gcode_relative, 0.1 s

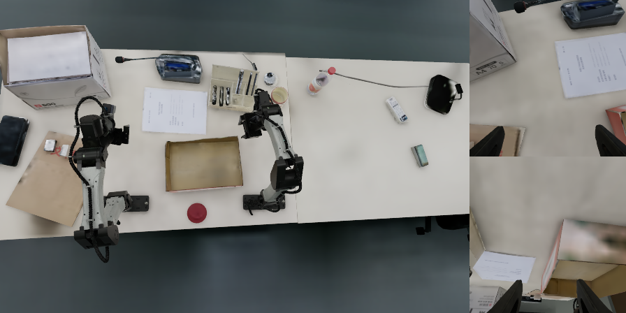R 314 -194 113, -7 39 -92, -97 -22 -2, 56. L 296 312 225, 63 -10 -77, -17 -99 -1, 94. Camera 9 8 1331, 15 -14 -98, -1 -99 14

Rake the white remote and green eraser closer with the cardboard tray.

T1 G91 G1 X-3.6 Y6.2 Z-3.9 A1.5 B0.3 C-0.8 S56.3
T2 G91 G1 X0.0 Y0.0 Z0.0 A0.0 B0.0 C0.0 S93.9
